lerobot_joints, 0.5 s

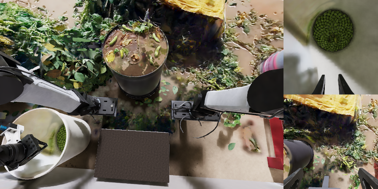R joints -12 78 97 -83 -7 -12, 281 -270 495, 46 2 -89, 2 -100 -2, 95. L joints 137 91 53 -53 0 92, -184 399 232, 0 -1 -100, 70 -71 1, 24. Camera -87 -9 745, 27 4 -96, 5 -100 -3
{"right_j1.pos": -11.9, "right_j2.pos": 77.6, "right_j3.pos": 97.5, "right_j4.pos": -83.1, "right_j5.pos": -6.6, "right_j6.pos": -11.6, "right_grip.pos": 100, "left_j1.pos": 137.1, "left_j2.pos": 90.5, "left_j3.pos": 52.7, "left_j4.pos": -52.8, "left_j5.pos": -0.2, "left_j6.pos": 92.3, "left_grip.pos": 25}

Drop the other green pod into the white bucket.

{"right_j1.pos": -11.9, "right_j2.pos": 77.6, "right_j3.pos": 97.5, "right_j4.pos": -83.1, "right_j5.pos": -6.6, "right_j6.pos": -11.6, "right_grip.pos": 100, "left_j1.pos": 137.0, "left_j2.pos": 86.2, "left_j3.pos": 65.0, "left_j4.pos": -69.4, "left_j5.pos": -0.1, "left_j6.pos": 92.4, "left_grip.pos": 26}
